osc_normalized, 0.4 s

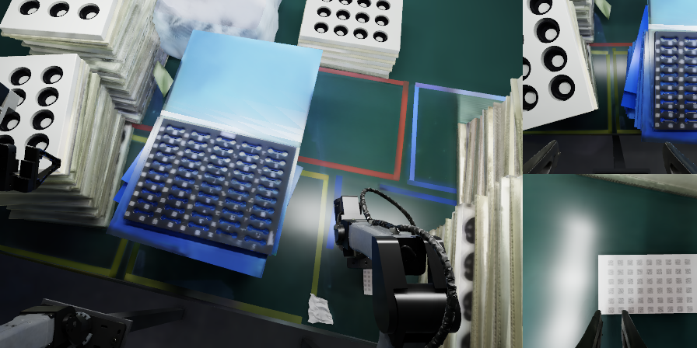R 326 -319 38, 5 -50 -87, -99 -14 2, 20. L 275 354 455, 47 -2 -88, -1 -100 2, 93. Camera 152 -64 943, 35 8 -93, 22 -97 0

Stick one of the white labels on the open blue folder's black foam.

[-0.003, 0.000, 0.003, 0.000, 0.000, 0.000, 0.58, 0.000, 0.000, 0.000, 0.000, 0.000, 0.000, -1.00]
